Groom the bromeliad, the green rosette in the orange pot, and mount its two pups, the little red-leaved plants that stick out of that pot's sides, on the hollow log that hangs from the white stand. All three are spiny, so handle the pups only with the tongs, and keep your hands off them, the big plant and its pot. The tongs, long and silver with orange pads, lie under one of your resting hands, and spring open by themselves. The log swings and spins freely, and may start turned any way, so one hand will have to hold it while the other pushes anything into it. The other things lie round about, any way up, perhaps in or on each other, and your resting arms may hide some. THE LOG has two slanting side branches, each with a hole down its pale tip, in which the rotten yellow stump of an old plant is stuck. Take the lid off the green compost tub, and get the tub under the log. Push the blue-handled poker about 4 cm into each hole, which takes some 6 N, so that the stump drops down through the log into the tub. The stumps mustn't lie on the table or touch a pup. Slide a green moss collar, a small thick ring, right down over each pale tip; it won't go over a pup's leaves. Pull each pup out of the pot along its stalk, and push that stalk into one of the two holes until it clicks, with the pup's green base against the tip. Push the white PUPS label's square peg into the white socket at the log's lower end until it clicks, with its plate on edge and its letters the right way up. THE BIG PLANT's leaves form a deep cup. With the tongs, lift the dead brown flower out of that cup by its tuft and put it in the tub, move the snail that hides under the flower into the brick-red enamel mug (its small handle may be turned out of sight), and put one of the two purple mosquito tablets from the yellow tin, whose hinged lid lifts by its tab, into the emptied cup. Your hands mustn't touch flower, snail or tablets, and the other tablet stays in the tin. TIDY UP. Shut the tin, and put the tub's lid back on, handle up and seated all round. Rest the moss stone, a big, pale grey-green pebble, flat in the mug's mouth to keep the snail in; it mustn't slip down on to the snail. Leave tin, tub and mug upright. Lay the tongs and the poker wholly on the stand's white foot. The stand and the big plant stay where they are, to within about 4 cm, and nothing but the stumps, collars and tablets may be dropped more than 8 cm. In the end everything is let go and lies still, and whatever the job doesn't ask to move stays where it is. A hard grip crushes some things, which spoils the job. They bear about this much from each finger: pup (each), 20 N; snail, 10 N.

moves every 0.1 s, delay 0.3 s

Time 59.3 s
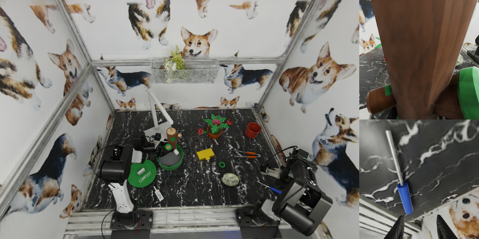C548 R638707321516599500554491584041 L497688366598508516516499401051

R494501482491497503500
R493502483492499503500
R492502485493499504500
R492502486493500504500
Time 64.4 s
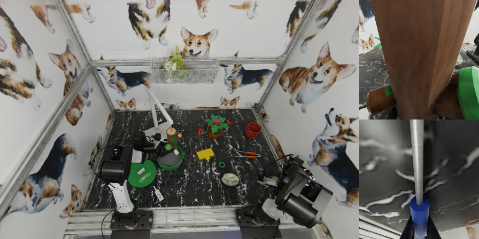C548 R639720314518598491549499587015 L497688366599508515516498401051

R497490499499502501500
R494481497499504502500
R490477503500507501500
R488477510502509498500
R478484518502511498500
R469490521502513499500
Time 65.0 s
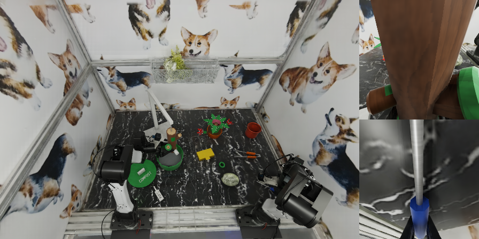C548 R638718314516598489551501586015 L497688366599508515516498401051

R474493517502512500500
R474494517501512500500
R473495520501511500500
R468495526501509500500
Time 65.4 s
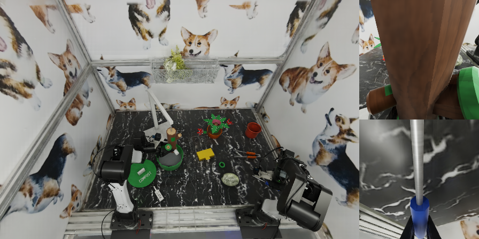C548 R630715320516598490555499584015 L497688366599508515516498401051

R466495527502509500500
R466495527502509500500
R466494526501509501500
R465495526501508501500
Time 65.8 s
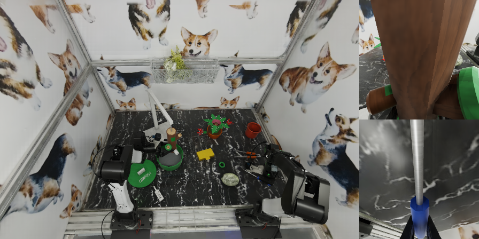C548 R621715327516598489558500581015 L497688366599508515516498401051

R465495526501508501500
R465495524501507501500
R465495525500506501500
R465495526500506501500
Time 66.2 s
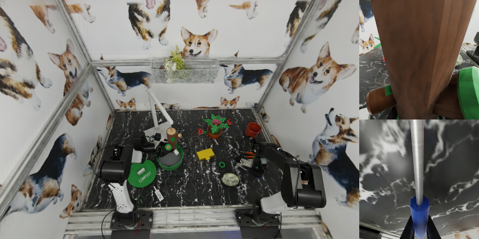C548 R610715336516598489560499580015 L497688366599508515516498401051

R467495524500505501500
R472497520501505501500
R478497517502505501500
R482498514502504501500
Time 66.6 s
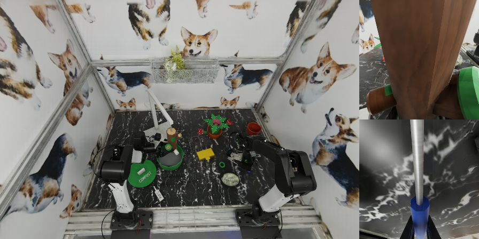C548 R599715345516598488562499579015 L497688366599508515516498401051

R487498511501503501500
R490502507
R492505505
R493506504
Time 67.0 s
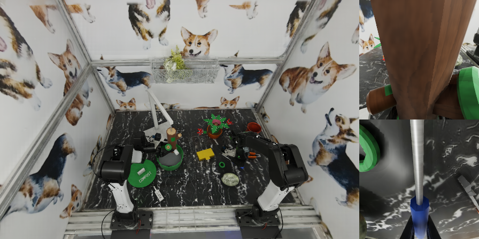C548 R593715350516598489564498577015 L497688366599508515516498401051

R493504505
R495505503
R496506501500500501500
R497508500
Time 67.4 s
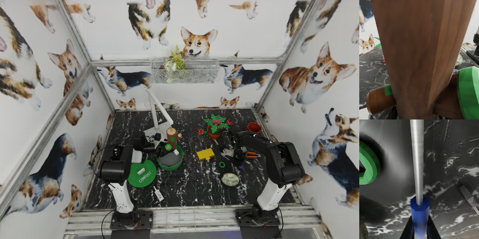C548 R591717351516598488565499576015 L497688366599508515516498401051

R497509497
R497506497
R497503498
R497502499
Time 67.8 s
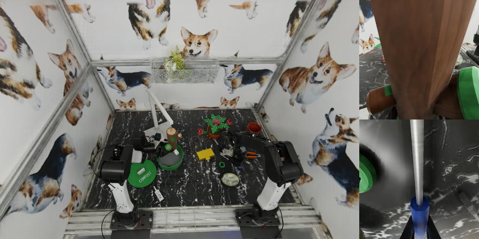C548 R591719352515598489565499576015 L497688366599508515516498401051

R497501499
R497501498
R497501498
R498501498
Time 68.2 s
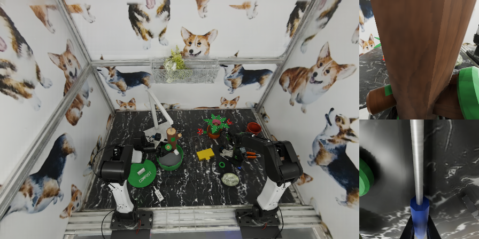C548 R591720352515598489565499576015 L497688366599508515516498401051

hold
hold
hold
R500501499500500500527
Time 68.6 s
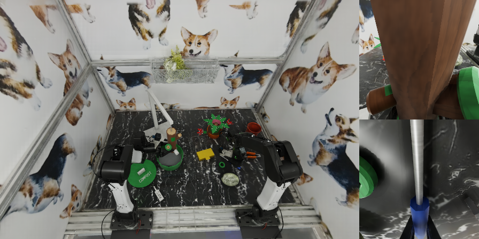C548 R590720351515598489565499576015 L497688366599508515516498401051

R500501499500500500527
R499500499499500501517
R499501498
R499501498
R499501498
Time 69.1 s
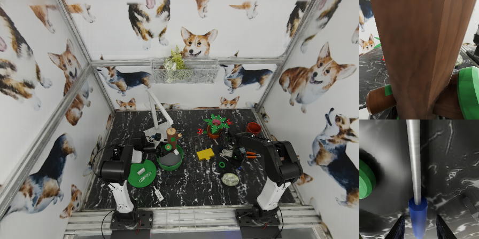C548 R590720352515598490565498576040 L497688366599508515516498401051

R499501498
R499501498
R496500503504498505500
R494500509508497510500
R494500509513497515500
R493499510515497518500
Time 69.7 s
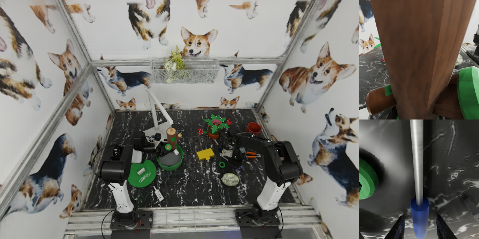C548 R590720352514598489565499576041 L497688366599508515516498401051

R493498510517498519500
R493497510517497518500
R493496510518497518500
R493495511518496519500
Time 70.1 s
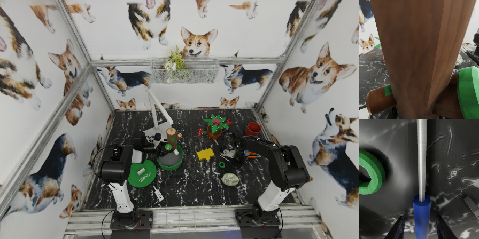C548 R589720352503600497564500577041 L497688366599508515516498401051

R493494510518496519500
R493493510518496519500
R493493510519496518500
R493492510519496518500
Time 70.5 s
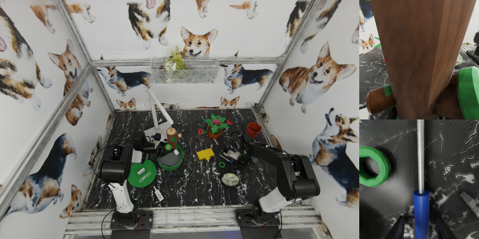C548 R590720351486598511564501577041 L497688366599508515516498401051

R494492510520496517500
R495491509520496517500
R497490509520496516500
R498490508520496515500
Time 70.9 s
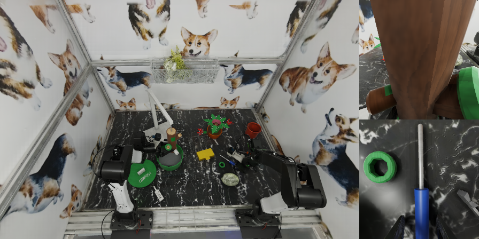C548 R589719351468592524564502577041 L497688366599508515516498401051

R499490508520497514500
R500489508520497514500
R501489508520497514500
R502488509521498514500
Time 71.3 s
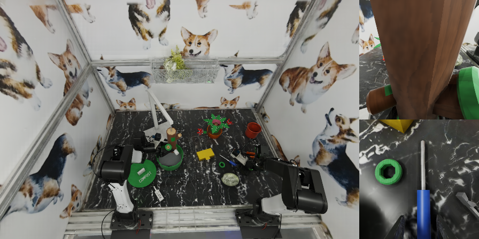C548 R589719351452580537563502578041 L497688366599508515516498401051

R503490509520498513500
R504491508519499512500
R505494506515500509500
R505496505511501505500
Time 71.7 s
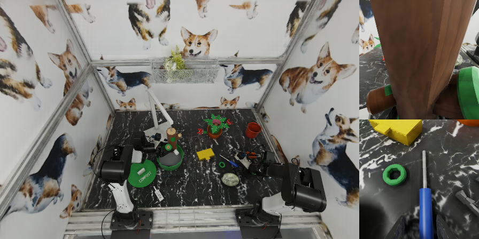C548 R589718350439565546563503578041 L497688366599508515516498401051

R506499503508501503500
R506499503506501501500
R505499504504501499500
R505499504503502497500
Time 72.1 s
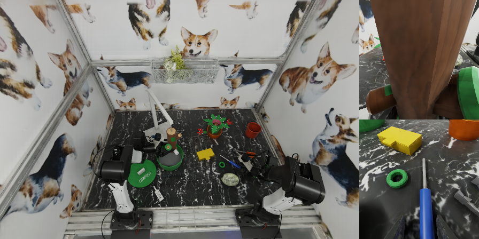C548 R589718350432551552563503578041 L497688366599508515516498401051

R505499504503502497500
R506499504502502497500
R506499504502502497500
R506499504501502497500
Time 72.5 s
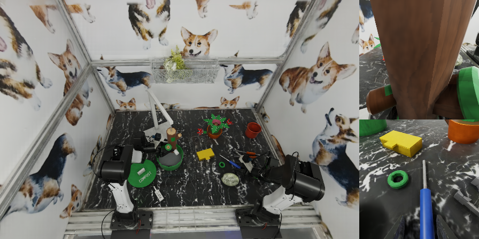C548 R589718350431548554562503578041 L497688366599508515516498401051

R505499504501502497500
R505499504501502497500
R505499503501501498500
R503499503
R502499502
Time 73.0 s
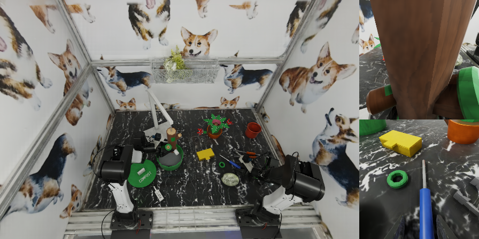C548 R589718350431548554563502578041 L497688366599508515516498401051

R500498502
R500499502
R500499502
R500499502
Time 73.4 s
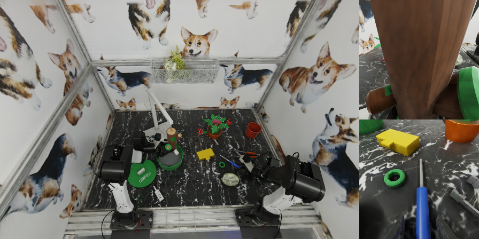C548 R590718351432549555564501577041 L497688366599508515516498401051

hold
hold
hold
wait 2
R499499499500500500492
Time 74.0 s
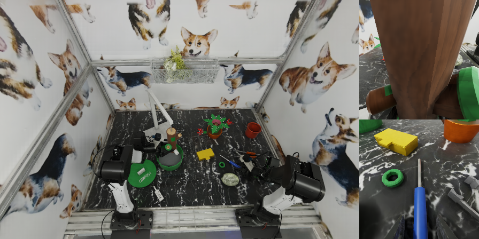C548 R590718351433549555564500577041 L497688366599508515516498401051

R499499499500500500492
R500499499500500500484
R500499499500500500484
R500499499500500500484
R499499500501500500487
R499500500501500500489
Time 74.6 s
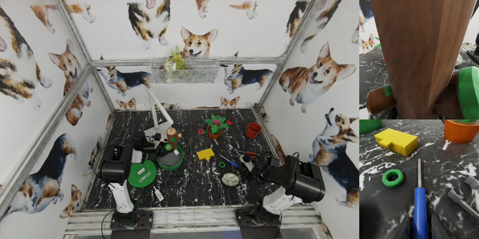C548 R590718351433549555564500577024 L497688366599508515516498401051

R500500500500500500489
R500500500501500500494
R500500500500500500494
R500500500500500500494
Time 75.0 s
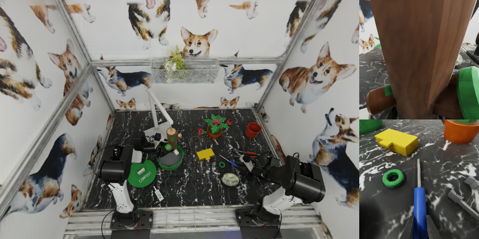C548 R590718351433549555564500577015 L497688366599508515516498401051

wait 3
R497491496497500501490
R495482492494500502490
R490471496497496497490
R486466502501493493490
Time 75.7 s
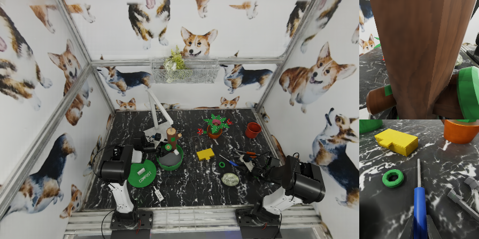C548 R590718351433549555564500577015 L497688366599508515516498401051

R479464505504489489490
R476463505505487487490
R474462506506486485490
R475461507507486484490
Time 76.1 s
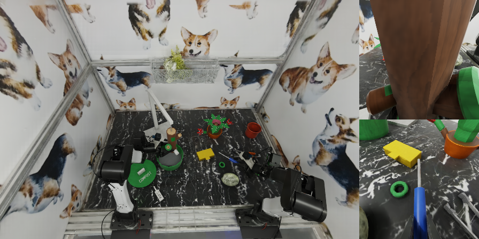C548 R587707352433550555559492580015 L497688366599508515516498401051

R476461507508486484490
R477462507508486484490
R477462507509486483490
R477462508509486483490
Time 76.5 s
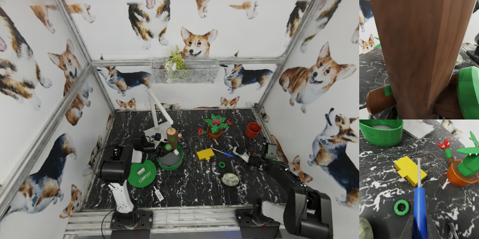C548 R578692355431553549542474587015 L497688366599508515516498401051

R477462508510486482490
R477463509511486482490
R478468510510486482490
R478472510509486482490
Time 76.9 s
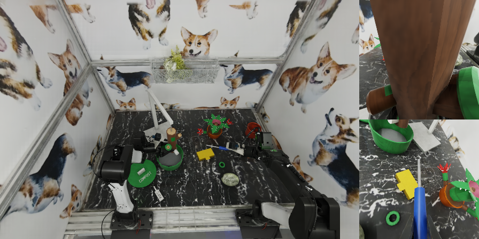C548 R568678357431558544521457588015 L497688366599508515516498401051

R478475511510486481490
R478475510510485481490
R478477510511485481490
R479478510510485481490
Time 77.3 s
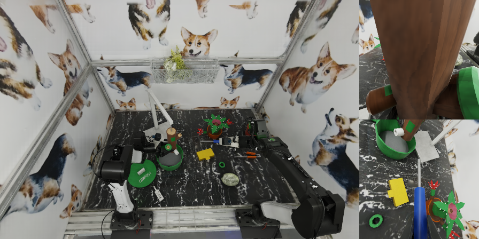C548 R559665360433562541499443582015 L497688366599508515516498401051

R478479509510485481490
R478478510510485482490
R477478510511485482490
R477477510511485483490
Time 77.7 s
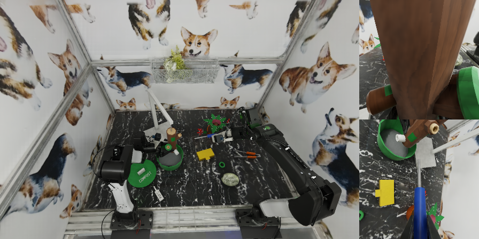C548 R550654364436567538475435572015 L497688366599508515516498401051

R479480510510487484490
R481482510509489486490
R485490508507493489490
R488497507505496492490
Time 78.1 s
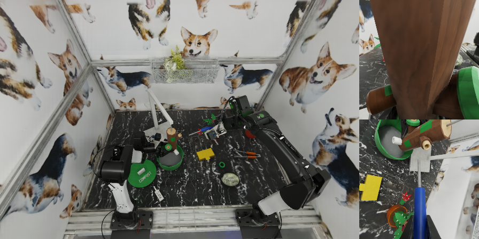C548 R540644367439570537455431557015 L497688366599508515516498401051

R491502506503498494490
R493502507502499496490
R493504506501500497490
R493506504
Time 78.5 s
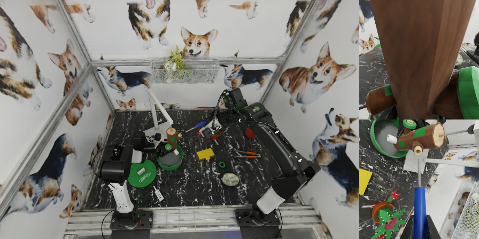C548 R535639369441571538445430546015 L497688366599508515516498401051

R492508503
R491510503
R492511504499501498490
R494508505
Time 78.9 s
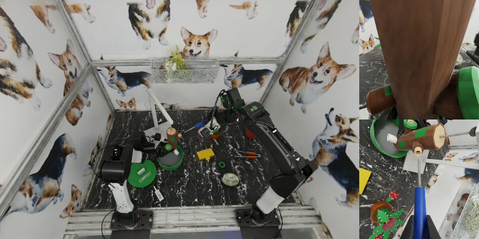C548 R533639369442572538443431545015 L497688366599508515516498401051

R495505506
R496505507
R496505507
R496505506
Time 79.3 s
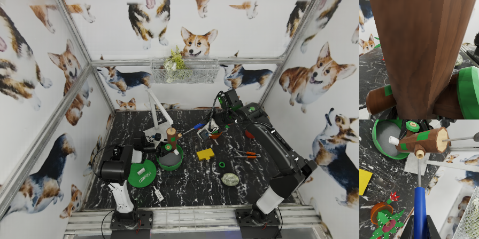C548 R532641368442573537442432545015 L497688366599508515516498401051

R496503506
R497500504
R499497503
R500496501
R500496501
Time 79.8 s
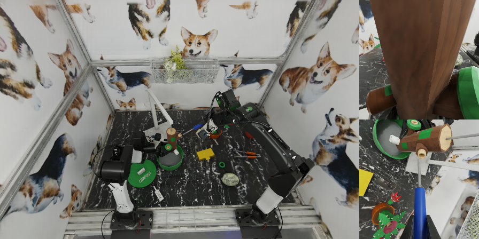C548 R531643369444574536442433546015 L497688366599508515516499401051

R500497500
R500497500
hold
hold
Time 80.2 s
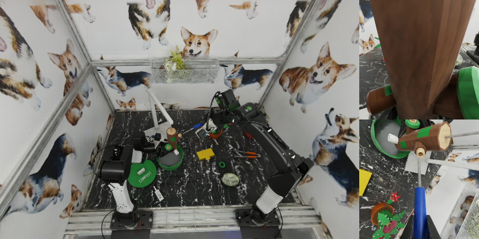C548 R531642370444574537442433546015 L497688366599508515516499401051

hold
hold
hold
R499500497
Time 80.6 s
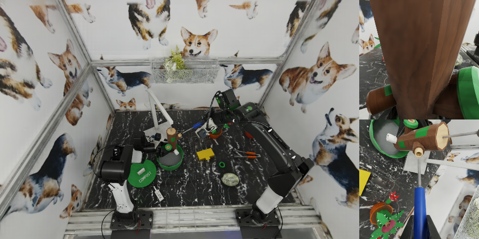C548 R531642370443573538442432546015 L497688366599508515516499401051

R497500495500500500490
R495502494
R494504494
R497504496
R500503497
R502501497
R502500497
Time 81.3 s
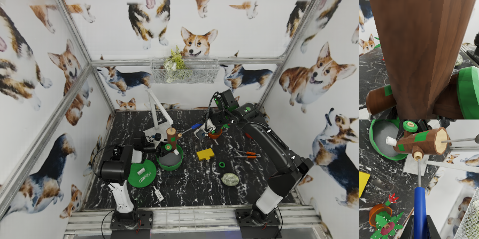C548 R529642369443573537442432545015 L497688366599508515516499401051

R502500497
R502501497
R502500497
R501498497
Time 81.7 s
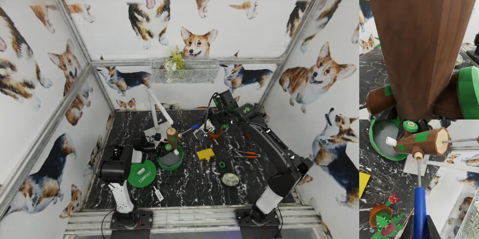C548 R529643369443573537442432546015 L497688366599508515516499401051

R501496498
R501497499
hold
hold
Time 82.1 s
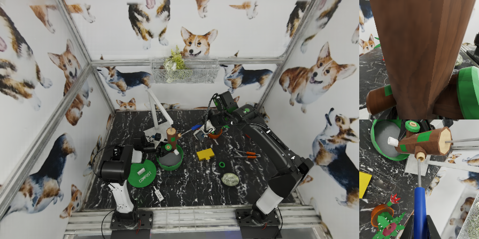C548 R529643368444574537442433546015 L497688366599508515516499401051

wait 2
R498503502
R496504503
R494505504500501500490
R492506505
R489510504
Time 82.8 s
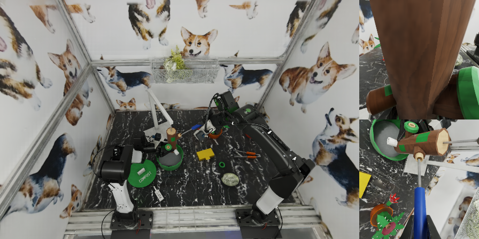C548 R529642368443573538443432545015 L497688366599508515516499401051

R486514504
R485518503
R482520502
R480522502
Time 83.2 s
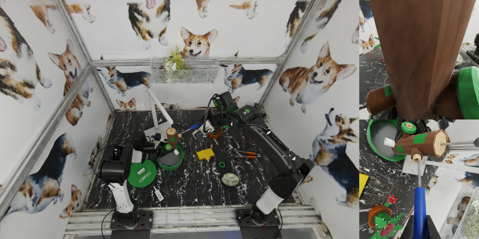C548 R528642368443572539443431545015 L497688366598508516516499401051

R481522503497498499490 L501501498
R480525503496497499490 L502501498
R478527502495497499490 L503501497
R476529502495497499490 L503501497
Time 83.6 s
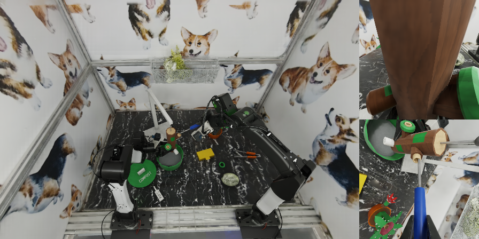C548 R527642368444571542444430544015 L496688367598508517517500401051

R474531502495497499490 L503501497
R474532502494496499490 L503501497
R474531502494496499490 L502501497
R474532503494495499490 L502501497
